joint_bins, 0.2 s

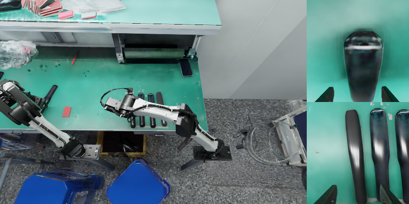R joints 73 136 128 -72 26 70, 217 91 104, 47 1 -88, 1 -100 -1, 55. L joints 51 117 83 -53 9 -115, 270 648 31, 16 -5 -99, 26 97 -1, 62. Camera -168 -17 951, 45 -2 -89, 0 -100 2

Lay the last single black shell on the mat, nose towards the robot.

128 128 128 128 128 128 152 128 129 126 131 128 128 168
